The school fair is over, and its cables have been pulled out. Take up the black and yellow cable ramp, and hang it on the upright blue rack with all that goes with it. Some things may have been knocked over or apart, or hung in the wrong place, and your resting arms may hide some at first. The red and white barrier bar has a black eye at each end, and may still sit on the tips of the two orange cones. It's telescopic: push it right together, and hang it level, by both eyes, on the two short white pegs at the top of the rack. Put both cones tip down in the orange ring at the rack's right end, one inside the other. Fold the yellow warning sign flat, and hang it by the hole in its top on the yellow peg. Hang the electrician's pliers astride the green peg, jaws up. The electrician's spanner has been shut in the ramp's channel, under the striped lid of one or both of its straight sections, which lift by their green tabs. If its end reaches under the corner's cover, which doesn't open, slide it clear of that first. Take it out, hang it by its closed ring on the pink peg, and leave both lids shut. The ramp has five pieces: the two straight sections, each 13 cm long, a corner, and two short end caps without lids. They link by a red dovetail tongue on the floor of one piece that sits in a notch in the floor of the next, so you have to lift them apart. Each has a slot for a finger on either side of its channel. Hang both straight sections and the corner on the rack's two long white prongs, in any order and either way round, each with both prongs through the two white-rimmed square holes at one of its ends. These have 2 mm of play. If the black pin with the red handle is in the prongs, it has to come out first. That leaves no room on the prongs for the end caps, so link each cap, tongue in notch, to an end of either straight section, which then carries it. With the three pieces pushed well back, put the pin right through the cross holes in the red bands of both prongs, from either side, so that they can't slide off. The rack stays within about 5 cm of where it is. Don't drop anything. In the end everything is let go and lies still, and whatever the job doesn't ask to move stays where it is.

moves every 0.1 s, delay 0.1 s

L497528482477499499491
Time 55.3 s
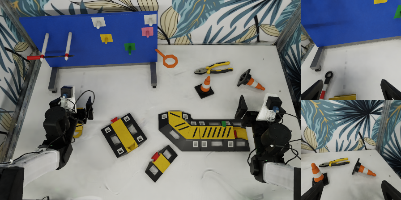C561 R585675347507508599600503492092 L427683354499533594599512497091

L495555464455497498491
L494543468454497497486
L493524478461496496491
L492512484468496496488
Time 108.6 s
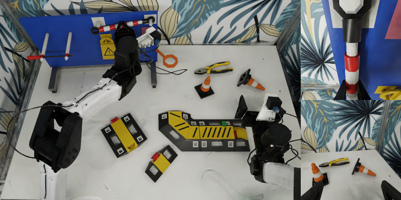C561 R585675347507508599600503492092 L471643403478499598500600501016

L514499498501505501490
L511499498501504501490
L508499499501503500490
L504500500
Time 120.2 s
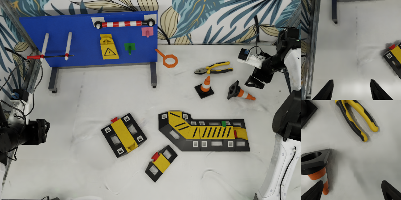C561 R596698385475593527548487587092 L410663319501582557600500498057

R496497486495497498500
R493494471491494497500
R490491460487492496500
R494490466490494496500
R489482473493493495500
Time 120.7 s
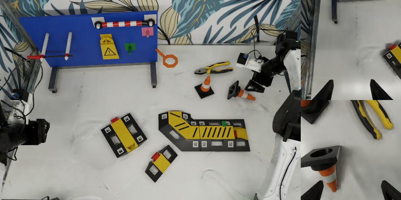C561 R594700378473595516544497590092 L410663319501582557600500498057

R484478480496493495500
R481479481496492495500
R482481482497493495500
R486486487498495495494
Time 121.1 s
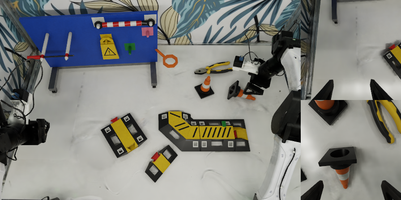C561 R589697374474596511537500593092 L409663319501582557600500498057

R490489491498496495494
R493490495500497496500
R493491496500497496500
R493492498500497496500
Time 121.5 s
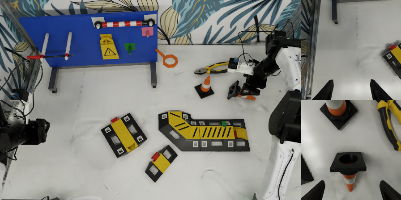C561 R585697373474596508534501594087 L409663319501582558600500498057

R493492498500497496500
R493493499500497496500
R496493499501498497500
R499494499501499497500
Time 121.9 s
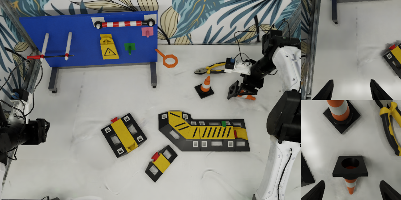C561 R583696373474596508532501595087 L409663319501582558600500498057

R501494498500499497500
R501494498500499497500
R501494498500500497500
R501495499501500497500
R501495499501500497500
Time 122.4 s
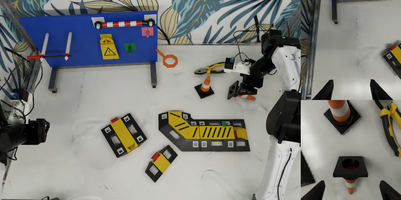C561 R583696373475597507531501595087 L409663319501582558600500498057

R501495499
R500495499
R501495499
R500495499
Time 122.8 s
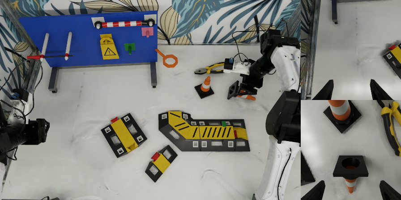C561 R583696373477597507531500595087 L409663319501582558600500498057

R500497500
hold
hold
R500502501
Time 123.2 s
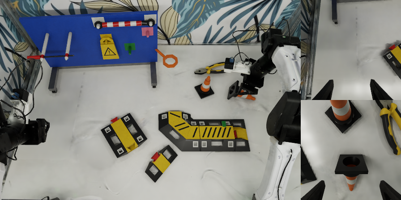C561 R583695372477597508531500595087 L409663319501582558600500498057

hold
hold
hold
hold
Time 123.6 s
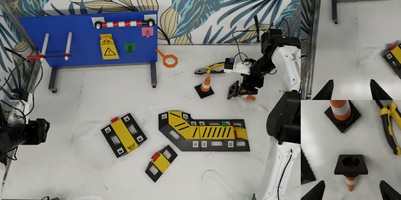C561 R583695373477597508531499595087 L409663319501582558600500498057

hold
R499504504501500501500
R497508507502501501500
R496512507
R494515505
R494515503
R494515502
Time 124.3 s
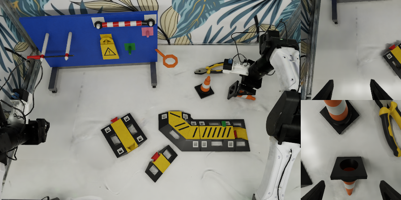C561 R582699374477597509532499595087 L409663319501582558600500498057

R495513502500500501500
R495509504
R496507504
R496510503
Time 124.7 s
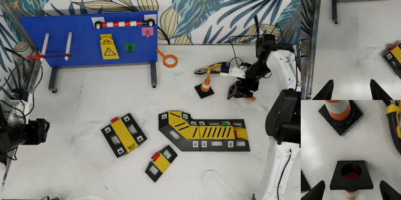C561 R581702374477597509532499595087 L409663319501582558600500498057

R496510502
R496510502
R495511502
R496512502
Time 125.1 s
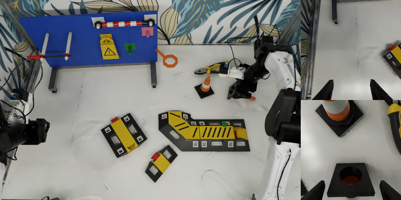C561 R580704373477597509532499595087 L409663319501582558600500498057

R496512502
R496512501
R496514499498500502500
R495514498497499502500
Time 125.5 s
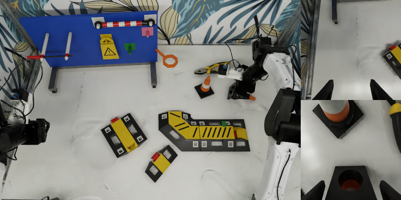C561 R580706374477597509532499595087 L409663319501582558600500498057

R496512499
R496512499
R496512499
R496512499498500501492
R496512499498500501492
R497511499498500501484
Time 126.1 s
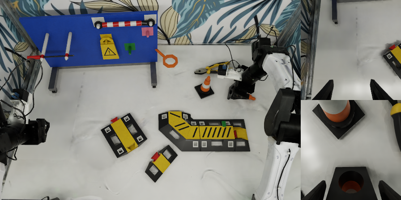C561 R579706374477597509531498595079 L409663319501582557600500498057

R498510498498500501484
R499508498498500501484
R499503499499500501485
R500501499500500501489
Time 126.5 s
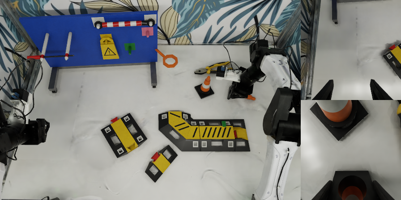C561 R579709373477597508531500595062 L409663319501582557600500498058

R500500500500500501492
R500500500500500501492
hold
hold
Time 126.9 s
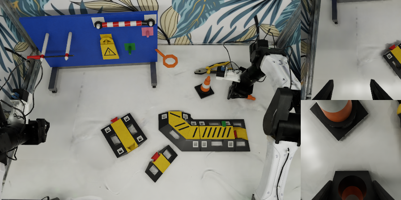C561 R579709373477597508531500595062 L409663319501582557600500498058

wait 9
R498493490495500501490
R497485479490500501490
R501467495498504499490
R508451514507508494490
R502433526519515491490
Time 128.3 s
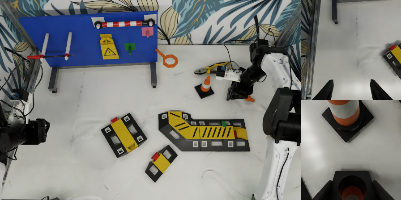C561 R578705373474596505533504594062 L409663319501582557600500498058

R494421528527521489490
R467407518533525497490
R446393517541526506490
R446397521544529515490
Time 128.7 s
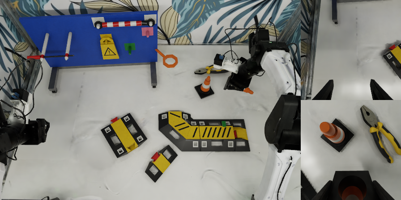C561 R567687374477593528548486586062 L409663319501582557600500498058

R455405527545533521490
R466415529544536525490
R472419528544537528490
R474415525546538530490
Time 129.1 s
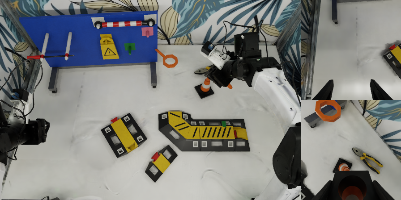C561 R549672375472574561572475564062 L409663319501582557600500498058

R472406523549538532490
R473400519550538533490
R477397515551539535490
R476406510547536534490
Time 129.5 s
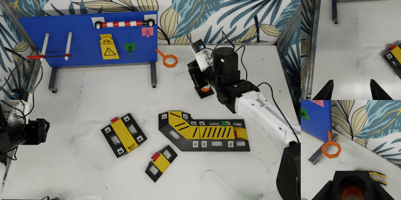C561 R532663378476545586590478537062 L409663319501582557600500498058

R476415505543533533490
R477432506535527528490
R479451507527522524490
R489461513521517519490
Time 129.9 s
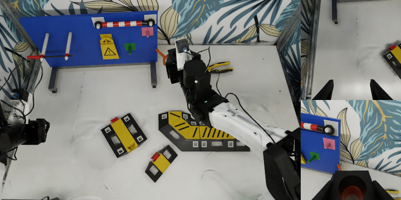C561 R515655378483518597598489519062 L409663319501582557600500498058

R496459518518514516490
R507457524517513514490
R513459526515512512490
R517465528513511511490
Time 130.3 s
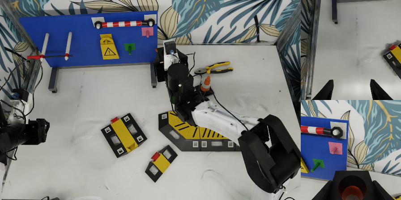C561 R509656384485511598599493516062 L409663319501582557600500498058

R520470529512511509490
R519472529511510509490
R517471527511510508490
R516470520511509508490
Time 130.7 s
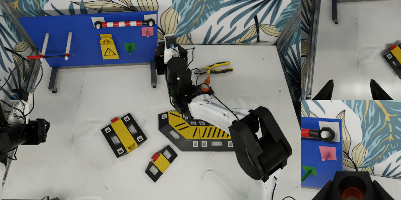C561 R510658392489510599599494512062 L409663319501582557600500498058

R517469514510509507490
R517469508510508507490
R517468507510508507490
R517468507510508507490
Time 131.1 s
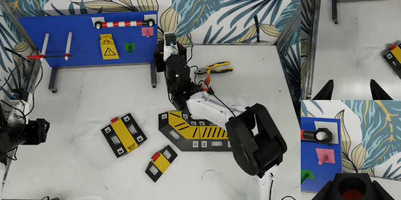C561 R510658394489509599599495512062 L409663319501582557600500498058

R517468507510508507490
R516469506509508507490
R513474503508507506490
R505482498505504504490
R500489496503502502490
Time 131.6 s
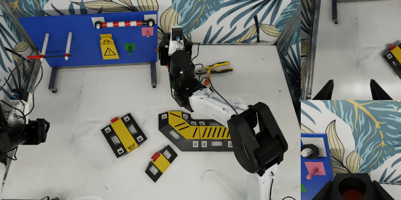C561 R516652397496501600600499504062 L409663319501582557600500498058

R497494496
R496496496
R496497497
R498497498
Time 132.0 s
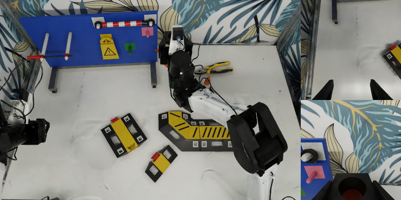C561 R515651397497500600600500503062 L409663319501582557600500498058

R500498499
R500498499
R500498499
R501498499
R500498499
R500498499
R500498499
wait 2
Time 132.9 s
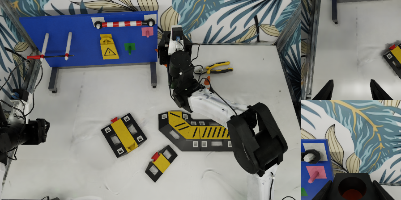C561 R515650396496499600600500504062 L409663319501582557600500498058

hold
R500503500
R500503500
R500500500502500500490
R500497499505500501490
R499498498506499501490
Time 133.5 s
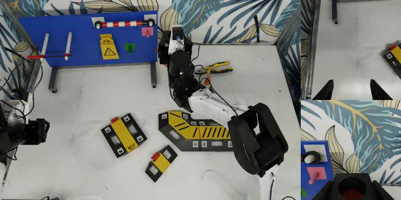C561 R515650396496499600600501504062 L409663319501582557600500498058

R497500498506499501490
R497505498505499500490
R497507499505499500490
R496510499504499499490
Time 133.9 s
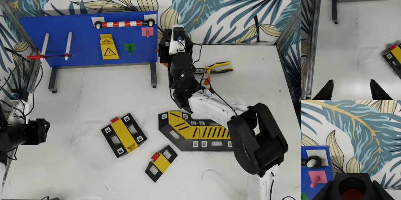C561 R515647396497493600600502504062 L409663319501582557600500498058

R496513500504499499490
R495516501503499499490
R495519501503499498490
R494523502
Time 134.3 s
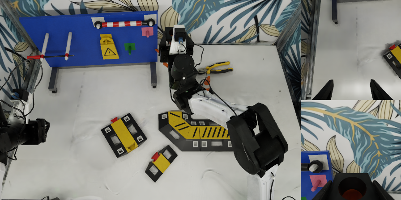C561 R516645395497487599600503503062 L409663319501582557600500498058

R494526502501499497490
R494526502501499498490
R494525502
R494525502501499498490
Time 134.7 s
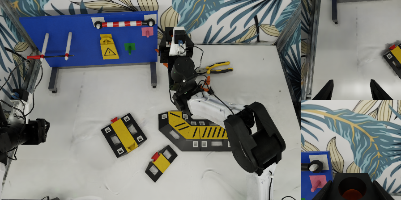C561 R516646395497485599600503503062 L409663319501582557600500498058

R494525501501499498490
R494525501501499497490
R494526501501499497490
R494524502502499497490
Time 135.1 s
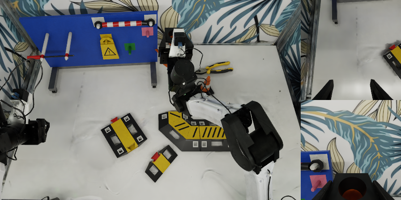C561 R515646395497482598600503503062 L409663319501582557600500498058

R494523501502498498490
R495521500503498499490
R496518499505498500490
R496529500504499500490
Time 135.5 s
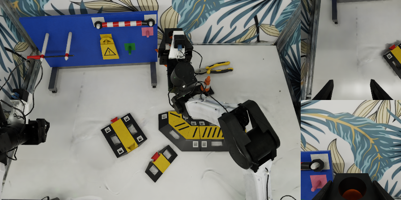C561 R515646394497477597600504504062 L409663319501582557600500498058

R496542501503499499490
R495557503499499497490
R495563503497499496490
R495553502497499496490
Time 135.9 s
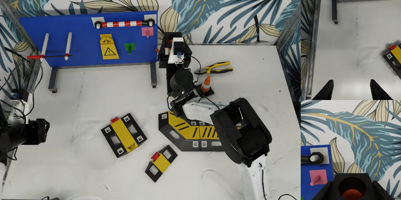C561 R515656395497475597600504504062 L409663319501582557600500498058

R496544501498499497490
R497539501498499497490
R498532500498499497490
R497533500498499497490
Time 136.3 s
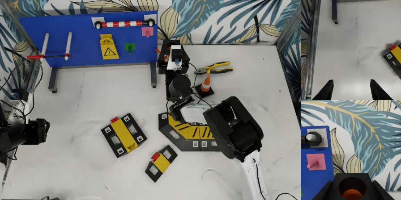C561 R514663395497477597600503504062 L409663319501582557600500498058

R498532500498499497490
R498534500498499497490
R498536501498499497490
R498535500498499497490
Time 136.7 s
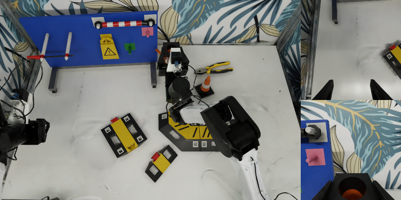C561 R514666395497476597600503504062 L409663319501582557600500498058

R498533500498499497490
R498529500498498498490
R498528500498498498490
R498529501497499497490
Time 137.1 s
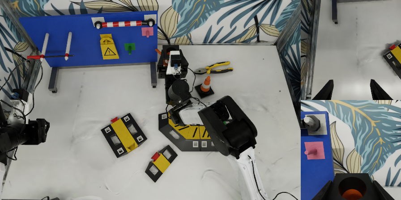C561 R514669395497477597600503504062 L409663319501582557600500498058

R498532501497499497490
R498530501497499497490
R499527501497499497490
R499523500498499498490
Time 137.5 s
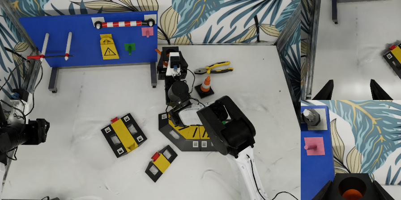C561 R514671395497478597600502504062 L409663319501582557600500498058

R499521500
R499521500
R499522500498499498490
R499520500498499498490
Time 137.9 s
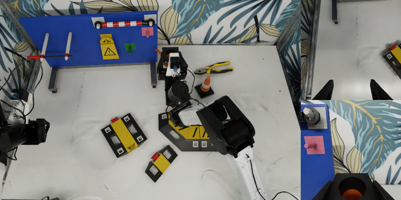C561 R514673395496478598600502504062 L409663319501582557600500498058

R500513500
R499506500
R499504500
R499504500
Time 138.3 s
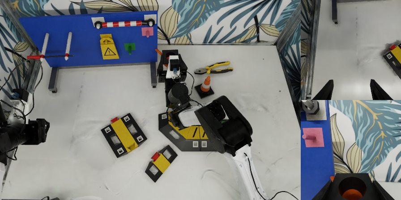C561 R514675395496479598600501505062 L409663319501582557600500498058

R499504500
R499504500
R499504500
R499504500
R499504500
R499503500
R499503500
R499503500
R499503500499500499530
R499503500499500499530
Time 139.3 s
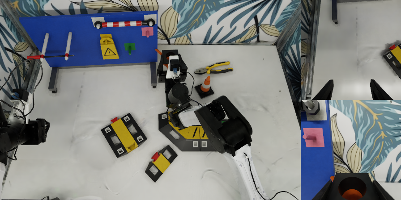C561 R514676395495479598600501505071 L409663319501582557600500498058

R500502500499500499521
hold
R501496500
R501495500
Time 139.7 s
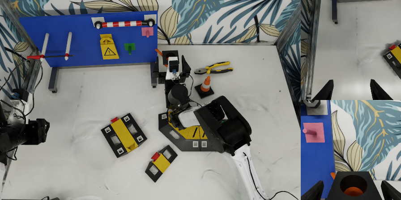C561 R514678395495480598600500505091 L409663319501582557600500498058

R501495500
R501495500
R501495500
R501495500
R501495500
R501495500
R501495500
R501495500
R501495500
R501495500
R501495500
R501495500
R501496500
R500497500
hold
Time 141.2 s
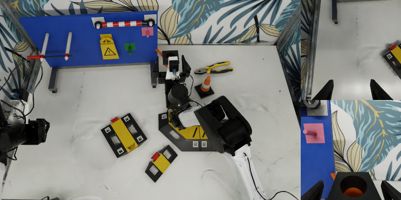C561 R514677395495480598600500505091 L409663319501582557600500498058

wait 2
R502497495501501501500
R504494489502502502500
R505494484502502502500
R504492481503502503500
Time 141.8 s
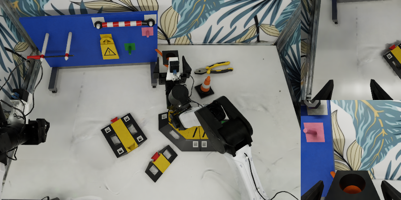C561 R514678393495481598600499505091 L409663319501582557600500498058

R504492474502503502500
R506493467500503502500
R499499459496496501500
R491503454494489500500
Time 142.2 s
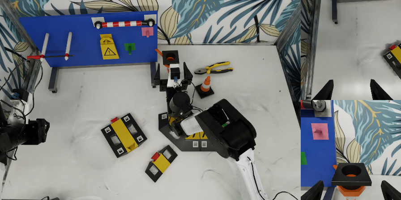C561 R515678383494485599600497506091 L409663319501582557600500498058

R508511452488486499500
R526519452484484497500
R537530449478480494500
R538537449474476493500
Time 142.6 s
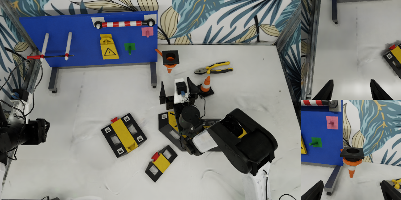C561 R522681365480501598598494520091 L409663319501582557600500498058

R542548463471477493496
R545556476470478493500
R547563501471483494490
R546568515471487495492
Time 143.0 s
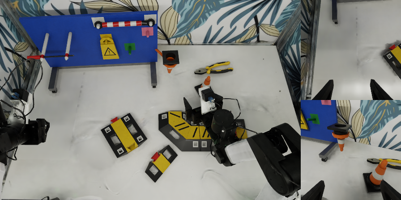C561 R543692358468526591594495534085 L409663319501582557600500498058

R536551526479491497491
R531535533487496499495
R515523520492497500500
R504518507495497500500
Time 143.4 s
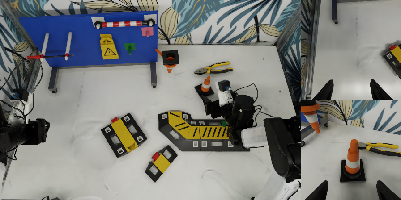C561 R557701368468539587594498535076 L409663319501582557600500498058

R496517499495496500500
R495515498496497500500
R497515499496498500500
R497514500497498500500
